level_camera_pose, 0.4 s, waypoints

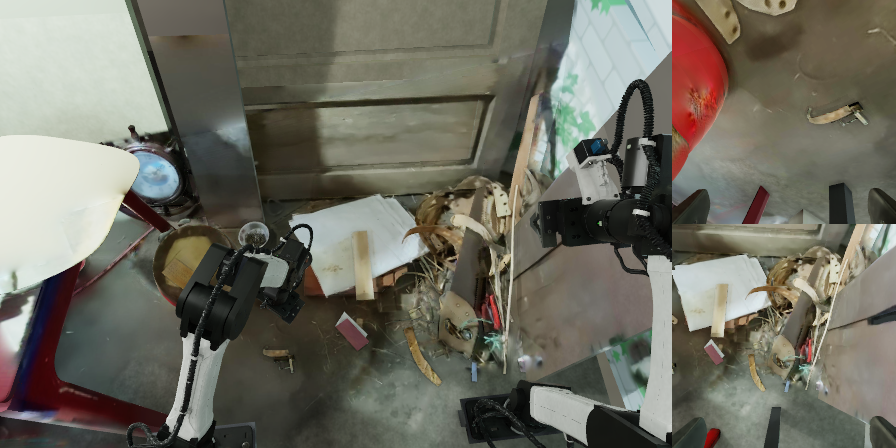R 355 614 299, -5 88 46, 99 0 11, 94. L -183 1071 284, -24 97 -1, 82 20 -53, 92. Camera 1307, -2 90 43, 100 2 0
R589654325495588546599500511094 L454768321476597499582520447092

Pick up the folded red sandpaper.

L473779320475596509540519410094
